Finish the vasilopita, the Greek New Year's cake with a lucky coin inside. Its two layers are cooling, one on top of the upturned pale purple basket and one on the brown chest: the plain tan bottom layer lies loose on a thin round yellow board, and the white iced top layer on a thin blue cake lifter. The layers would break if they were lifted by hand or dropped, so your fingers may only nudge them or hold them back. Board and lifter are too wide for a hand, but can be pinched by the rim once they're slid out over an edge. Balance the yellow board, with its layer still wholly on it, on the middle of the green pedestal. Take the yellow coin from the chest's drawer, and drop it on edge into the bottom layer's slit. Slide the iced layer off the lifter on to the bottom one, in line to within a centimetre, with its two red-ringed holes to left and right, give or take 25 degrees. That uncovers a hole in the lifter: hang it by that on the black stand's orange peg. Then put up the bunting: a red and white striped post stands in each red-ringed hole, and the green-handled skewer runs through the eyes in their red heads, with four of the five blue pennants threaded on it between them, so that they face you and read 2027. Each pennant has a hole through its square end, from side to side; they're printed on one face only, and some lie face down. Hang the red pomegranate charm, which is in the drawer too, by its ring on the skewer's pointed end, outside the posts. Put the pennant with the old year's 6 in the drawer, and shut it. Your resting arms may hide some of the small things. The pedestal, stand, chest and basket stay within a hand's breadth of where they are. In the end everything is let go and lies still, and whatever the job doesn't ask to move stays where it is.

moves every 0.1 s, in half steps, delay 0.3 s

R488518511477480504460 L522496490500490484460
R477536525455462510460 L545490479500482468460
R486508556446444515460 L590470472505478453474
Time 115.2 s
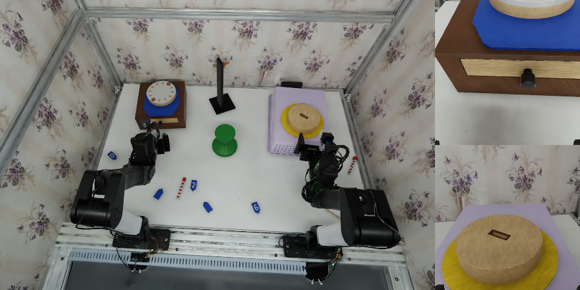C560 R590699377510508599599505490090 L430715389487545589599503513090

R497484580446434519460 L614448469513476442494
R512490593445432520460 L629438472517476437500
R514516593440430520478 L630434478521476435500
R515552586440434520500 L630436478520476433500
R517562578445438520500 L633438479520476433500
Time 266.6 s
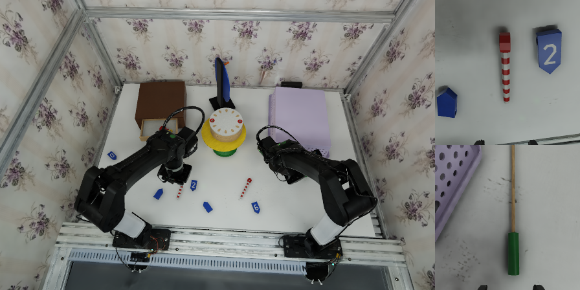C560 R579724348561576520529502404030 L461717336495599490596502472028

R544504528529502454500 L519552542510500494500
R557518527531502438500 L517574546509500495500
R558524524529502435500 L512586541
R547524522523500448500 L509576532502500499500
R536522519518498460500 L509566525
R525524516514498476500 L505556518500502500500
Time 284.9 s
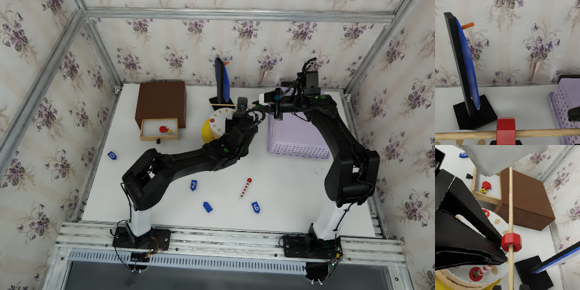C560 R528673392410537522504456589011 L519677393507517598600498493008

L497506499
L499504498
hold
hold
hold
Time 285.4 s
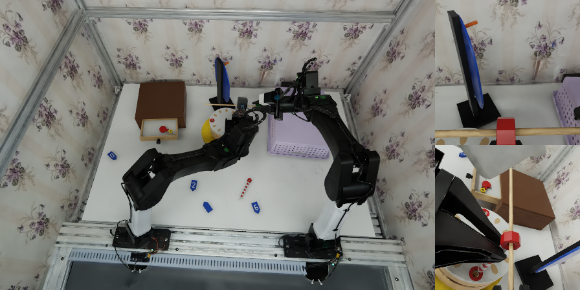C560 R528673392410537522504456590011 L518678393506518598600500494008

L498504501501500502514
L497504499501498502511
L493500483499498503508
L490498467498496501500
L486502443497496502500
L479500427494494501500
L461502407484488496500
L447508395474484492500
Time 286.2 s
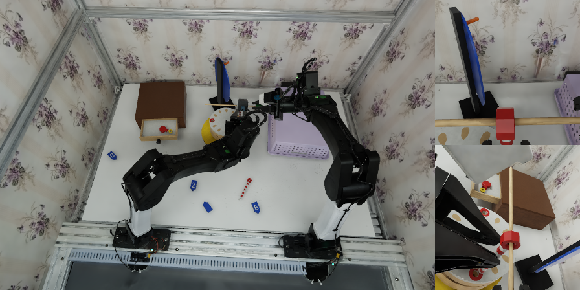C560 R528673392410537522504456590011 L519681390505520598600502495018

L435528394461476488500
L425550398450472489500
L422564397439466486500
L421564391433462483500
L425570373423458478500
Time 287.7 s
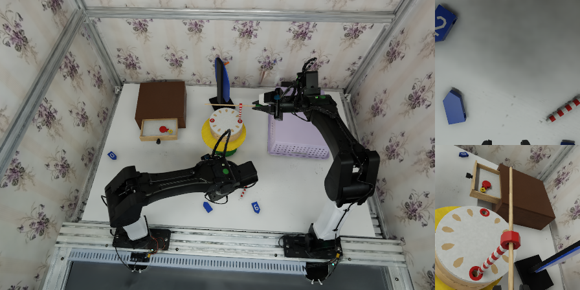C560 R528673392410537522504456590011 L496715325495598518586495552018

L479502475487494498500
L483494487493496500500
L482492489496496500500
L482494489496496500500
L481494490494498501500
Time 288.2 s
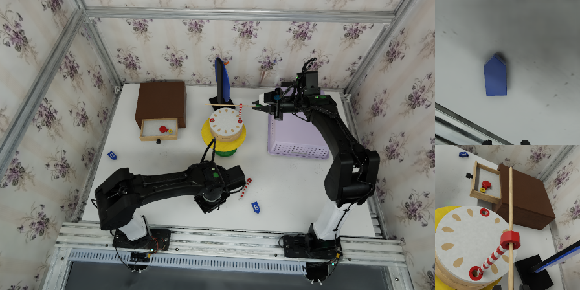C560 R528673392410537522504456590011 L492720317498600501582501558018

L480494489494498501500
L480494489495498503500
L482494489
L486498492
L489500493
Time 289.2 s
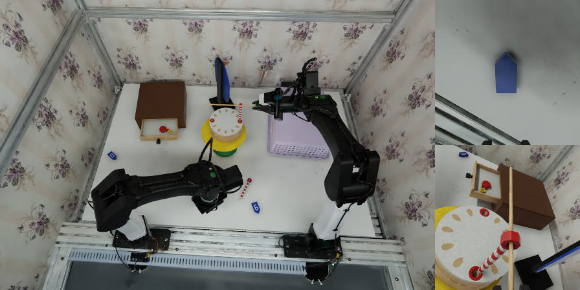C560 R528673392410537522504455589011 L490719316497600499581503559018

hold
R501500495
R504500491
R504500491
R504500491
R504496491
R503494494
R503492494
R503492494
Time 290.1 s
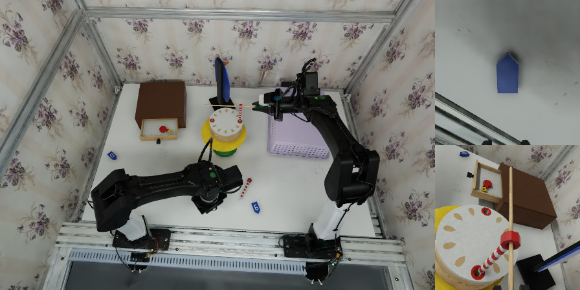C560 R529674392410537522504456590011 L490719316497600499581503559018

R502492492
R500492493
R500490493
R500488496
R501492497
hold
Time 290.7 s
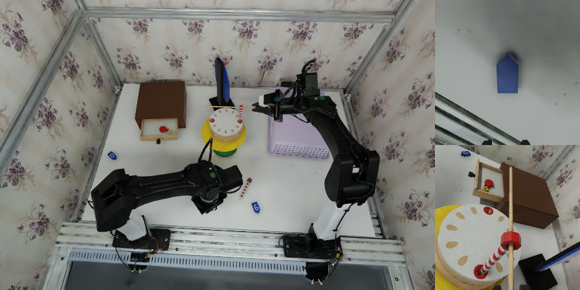C560 R529675391410538521503457590011 L490719316497600499581503559018

hold
hold
hold
hold
hold
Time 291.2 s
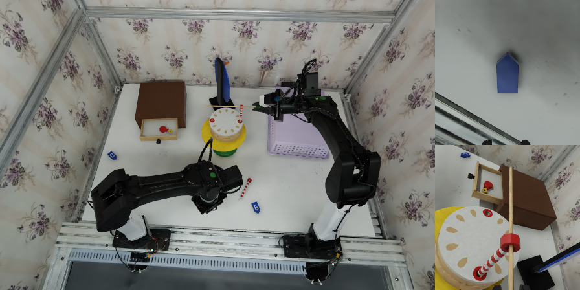C560 R529673391410537522503455589011 L490719316497600499581503559018

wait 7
R498504501
R499506503
R499510503
R499514503
R499518503
R501522502
R502516503
R499510503
R500510504
R500510504
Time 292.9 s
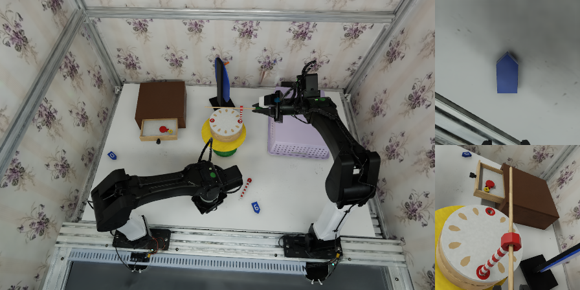C560 R528675390410537521503456590011 L490719316497600499581503559018

R500508504
R500510504
R501508502
R501508502
R501508502
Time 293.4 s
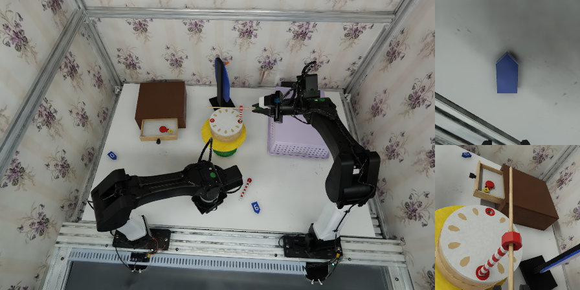C560 R528675391409536521503455589011 L490719316497600499581503559018

R503508501
R503508501
R502508499
R500508500
R500508500
R503508501
R503508501
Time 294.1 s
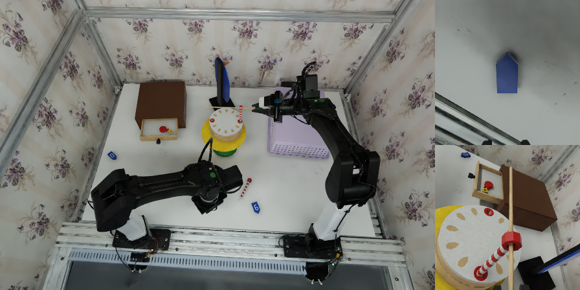C560 R528675391409536521503454589011 L490719316497600499581503559018

R503506501
R500506500
R501508502
R500510504
R500514504
R500518504
R502518503
R502516503
R501514502
R501514502
R501514502
R501514502
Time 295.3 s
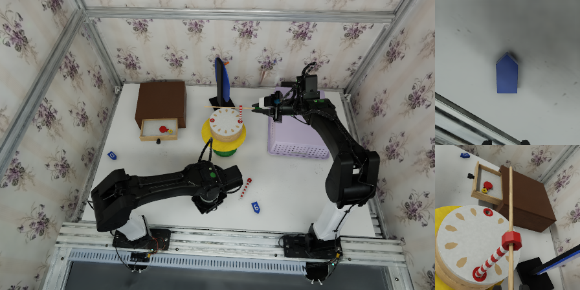C560 R528675391409535522503453588011 L490719316497600499581503559018

R501514502
R501514502
R501514502
R501512502
R501510502
R497482502506498503490
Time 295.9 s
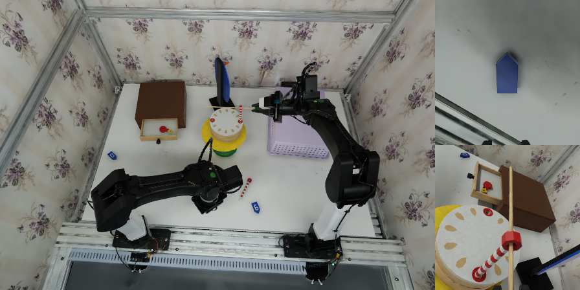C560 R528676391409535522503453588011 L490719316497600499581503559018

R498480504506498503490
R498480504506498503490
R498482504506498503490 L503524514501502495523
R498482504506498503490 L505548529504506491523
R498482504505498501490 L497566532503504494512
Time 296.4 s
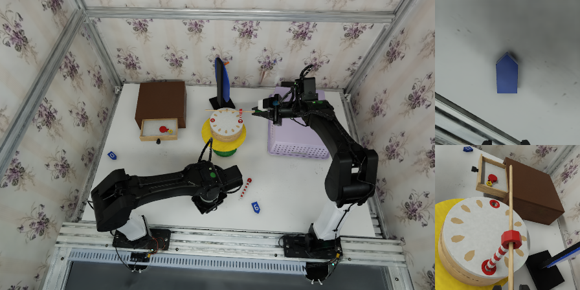C560 R529680391410538521503458591011 L490719316497600499581503559018

R498482504505498501490 L489568529
R498486501 L492564523
R499492498 L492566518
R498496497 L490564510498504504500
R498496497 L487560505497502506500
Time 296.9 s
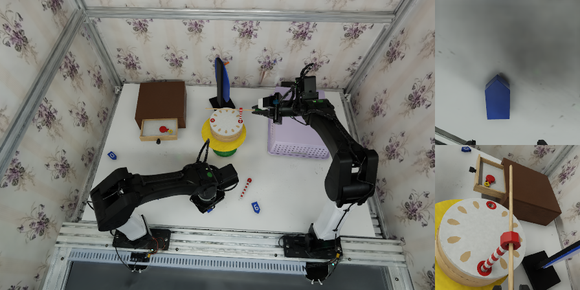C560 R529678392410538522503457590011 L489726320501600501581499559040

R498496497 L487544501497502506500
R498496497 L485530497497502506500
R498496497 L486520496497502506500
R499496498 L486518496497502506500
L485518497497500506500
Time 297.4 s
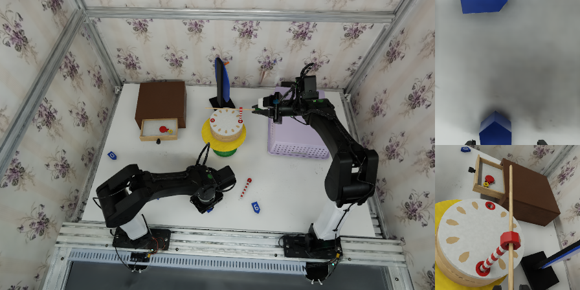C560 R529678392410538522503456590011 L488735321501600500581499559040

L485518497497500506500
L485518497497500506500
L485518497497502506500
L486514496497502506500
L492510498
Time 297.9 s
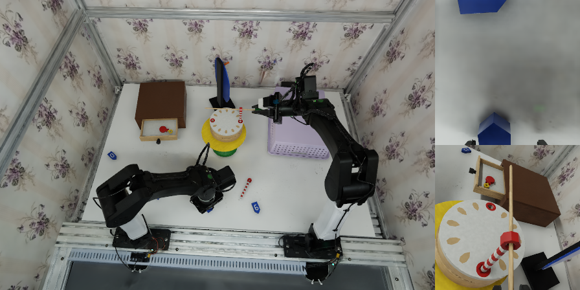C560 R529678391410538522503456590011 L488735321501600500581499559040

L497504499
hold
hold
hold
L499500498500500500494
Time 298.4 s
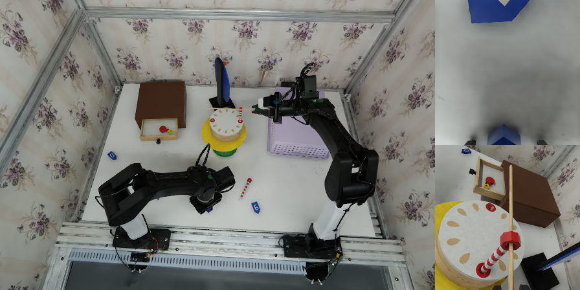C560 R529678391410537521503456590011 L486737321498600499581502558040

L499500498500500500494
L500500500500500500488
L500500500500500500488
L500500500500500500488
L500500500500500500488
L500498500500500500488
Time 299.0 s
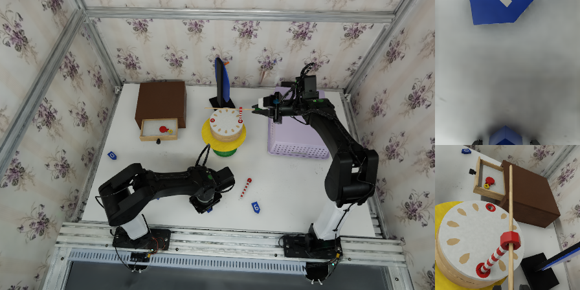C560 R529678391410537521503456590011 L486737321498600499581502558028

L500500500500500500494
L500500500500500500494
L500500500500500500494
L500500500500500500504
hold
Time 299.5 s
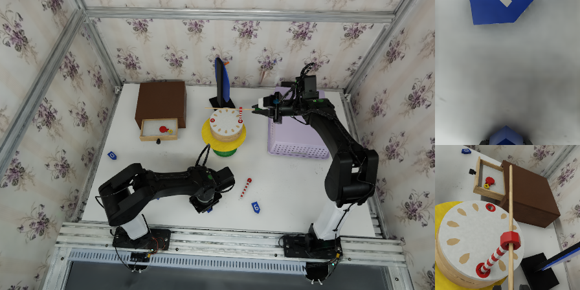C560 R529678391410537521503456590011 L486737321498600499581502558021

hold
R498498501503500505490 L495474491498500504500
R496494505504500511490 L490448483498500508500
R496498505505500513490 L499428498507508505500
R497504502502500515490 L514418517521518497500
R497504499501500513490 L516414553543538491500
R497500499502500512490 L514414582561556490500
R500498500502500512490 L514406600575570487500
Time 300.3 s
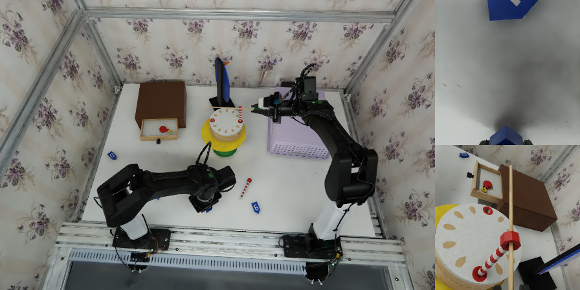C560 R528678392408533521504455589011 L486731321496600501583503556021

R500498500502500512490 L521398613583576485500
R502500499502500512490 L521396613588578484500
R502500499502502512490 L525392612590580483500
R504500500502502511490 L532384608593582481500
R504498500502502511490 L538372607597584477500
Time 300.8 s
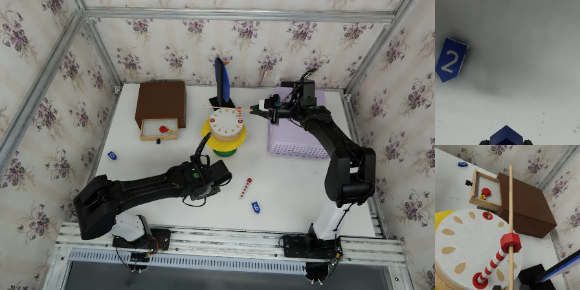C560 R527679392406527521506455589011 L487715336512592538597480517021

R505496501502502511490 L542362601601586475500
R505498501502502511490 L545354591603590471500
R505500501502502511490 L543350584606592472500
R505502501501502509490 L541346576609592472500
R505504501501504509490 L534356571602584476500
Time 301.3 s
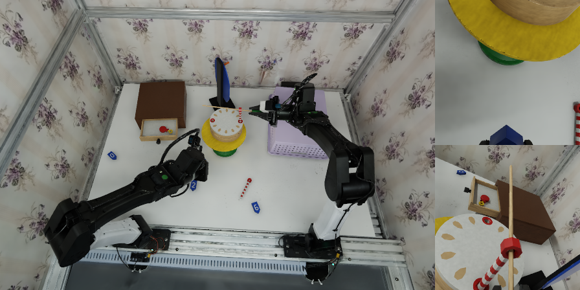C560 R526680392404521520509455589011 L486701355542564564590476465021

R505506501501504509490 L526372566594576479500
R505510501498504508490 L521402548572556484500
R504512500498502508490 L516416537554540485500
R504512500496502505490 L519420517541526488500
R504516500 L518426511531518489500
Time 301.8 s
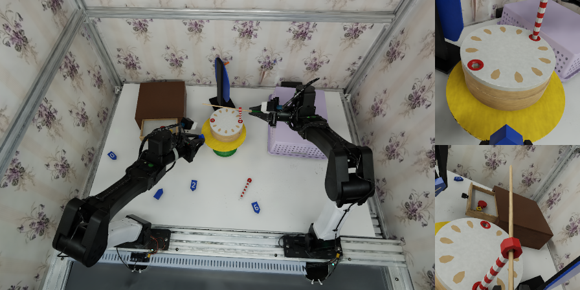C560 R526680392404517521511455588011 L483691371568534565571489431021

R505516501 L515432505526512490500
R505518501 L515438505523510492500
R505518501 L515442505523508492500
R505518501 L515442505521508493500
R505518501496502500490 L515442505521508493500
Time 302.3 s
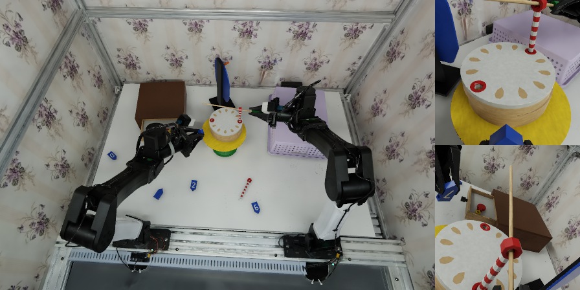C560 R526680392403514520512454588011 L483689374575527561564494424021

R505520501496502500490 L513444506521508493500
R505518501 L512450505519508494500
R504514502 L509464499515506494500
R504506502 L504480500507504496500
R502502503 L502492499
hold
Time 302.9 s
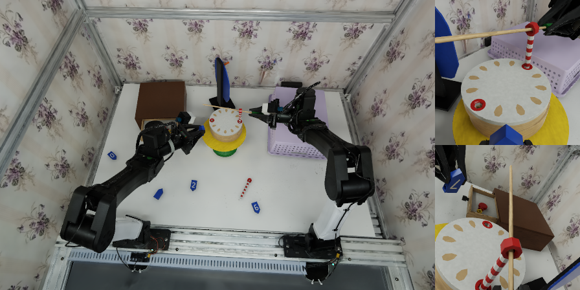C560 R526682391403514520512456589011 L485683375577520560562498421021

hold
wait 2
L476508511481474515500
L456514523462448531500
L447492528460432539500
L442480524462426542500
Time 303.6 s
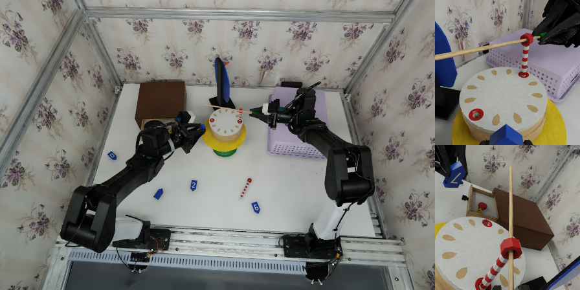C560 R526682392403514520512456589011 L485682375578519560561499421021

L435488519460422546500
L427498517458416547500
L428504516457414550500
L428514516457414550500
L436522516459420549500
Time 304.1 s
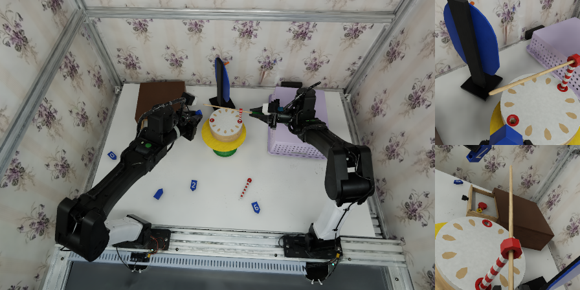C560 R526682392403514520512456589011 L481667382545540580586504449021

L441520513463424544500
L458524519473440536500
L474528524479454528500
L486534529486470520500
L497532532492482514500
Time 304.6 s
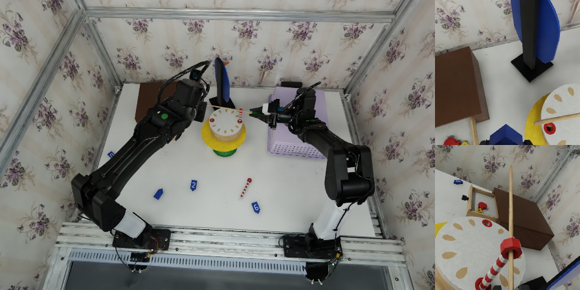C560 R527682392403514521512456589011 L479661391502559581598516486021

L506528519494490510500
L512524509496492509500
L507518500496494509500
L500516496496494509500
L490516494496494509500
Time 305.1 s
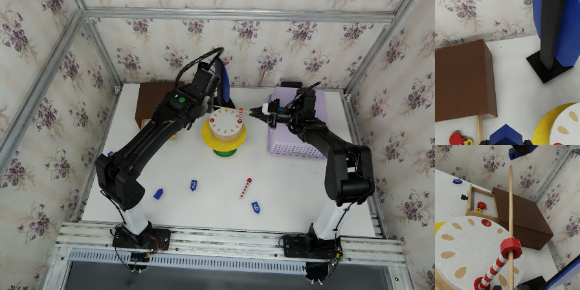C560 R527682392403514521513456589011 L481665398492562578598520494021

L487516494496492509500
L487516494496492509500
L487516494496492509500
L491516496496494509500
L494512497497496506500
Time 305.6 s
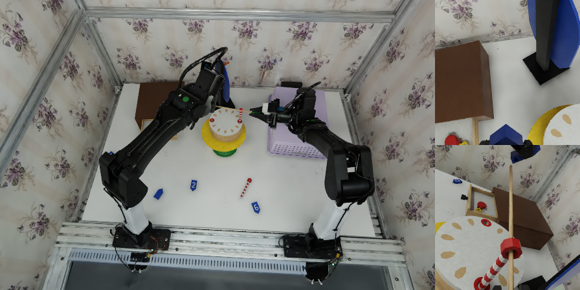C560 R527682392403514521513456589011 L482665398492562578598521494021

L496506498
hold
hold
hold
hold
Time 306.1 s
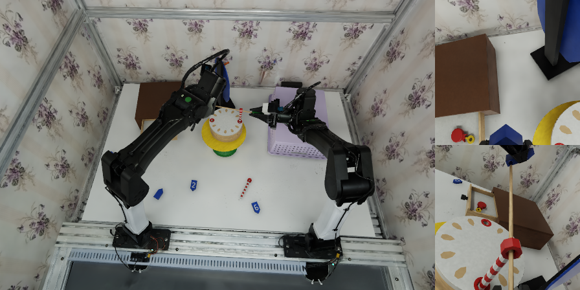C560 R527682392403514521513456589011 L481667398487563576597525496021

L506500503
L511502503501502497500
L514504504
L513506502
L513504502
L513502502
L513500502
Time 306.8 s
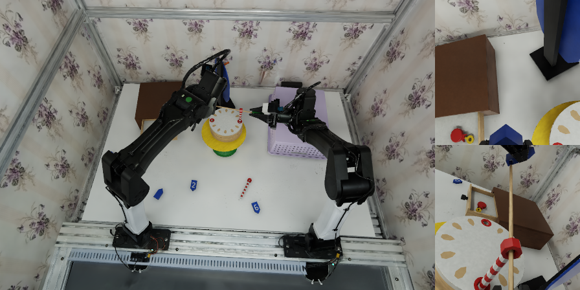C560 R527682392403515521513456589011 L482667397487563577597524496021

L513502502
L508504502
L507504500
L507504500
L505502501
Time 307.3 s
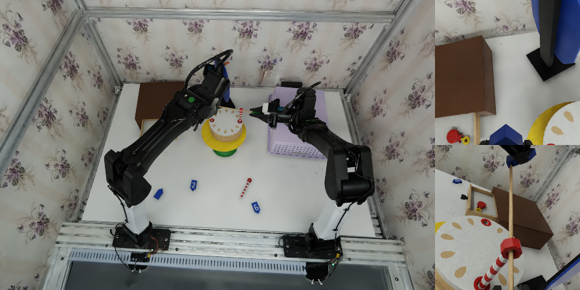C560 R527682392403515521513456589011 L484667398488563577597524496021

L505502501
L505502501
L505502501
L504502500
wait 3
L497498502500502500500
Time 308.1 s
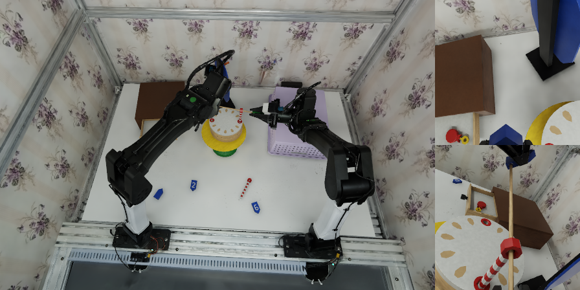C560 R527682392403515521513456589011 L485667397488563577597524496021

L489496502
L487498501
L487498501
L487498501
L486496499
L485496497
L485496497
L485496497
L486496496
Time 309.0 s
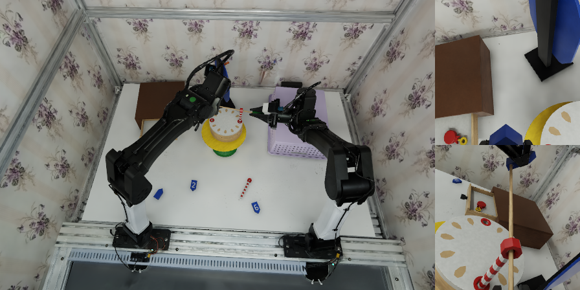C560 R527682392403515521513456589011 L485668398488563577597523495021

L486496496
L489494497
L495494496
L500492496
L501494495
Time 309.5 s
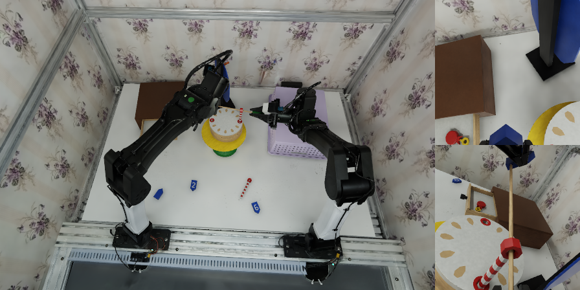C560 R527682392403515521513456589011 L483668398488563576597524495021

L502498496
hold
L503502498
hold
L502504499
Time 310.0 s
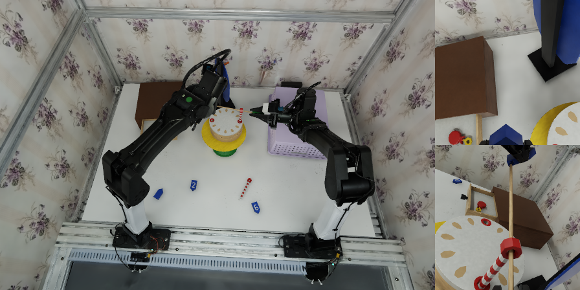C560 R527682392403515521513456589011 L482667398488563577597524495021

L503506498499498503500
L506506499
L510504497
L512504500
L511502503
L507500508
L507502508
L506506510
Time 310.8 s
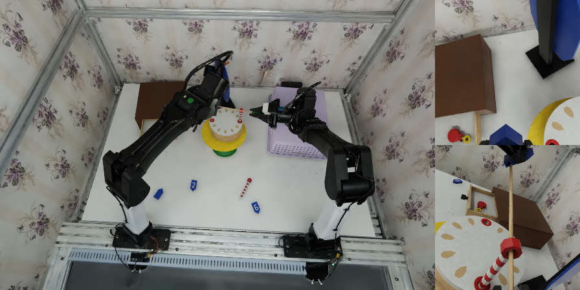C560 R527682392403515521513456589011 L484667397489563577597525494021

L505508509
L505508509
L505508509
L505508509
L503506505
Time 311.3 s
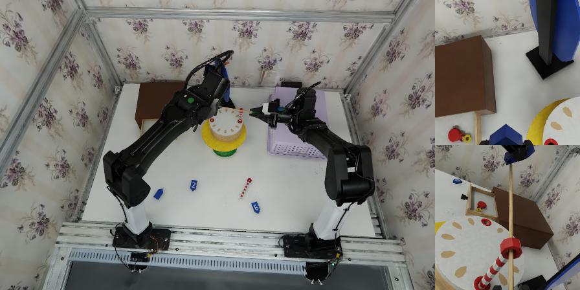C560 R527682392403515521513456589011 L484666396488563577597525495021

L504506502
L504502500
hold
L502496499
L502498499
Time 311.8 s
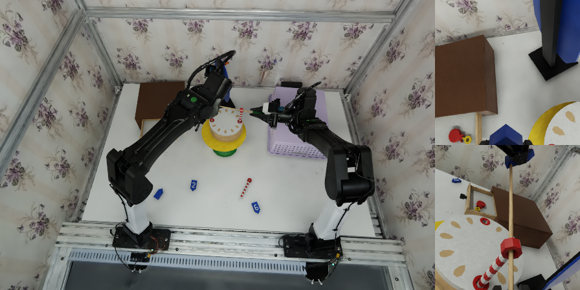C560 R527682392403515522513456589011 L484668398486563577596526497021

L502496499
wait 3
L502496499
hold
L496496500
L486494499
L481494499
L480494498
L478494499
L478494499
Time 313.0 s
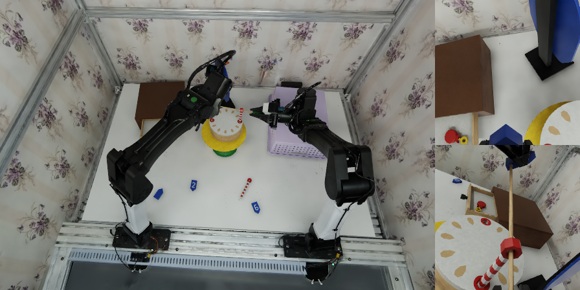C560 R527682392403515521513456589011 L485668398488563576597524495021

L478494499
L478494499
L478494499
L481494499
L487494498
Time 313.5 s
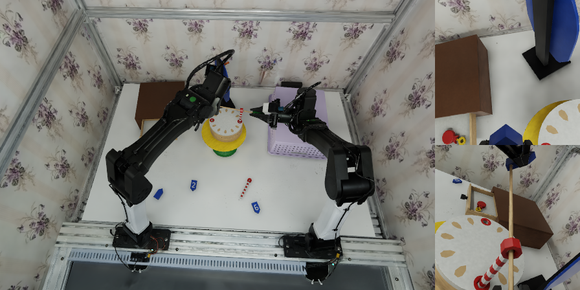C560 R527682392403515521513456589011 L485668398490564576597523494021

L493496500
L495498499
hold
hold
hold
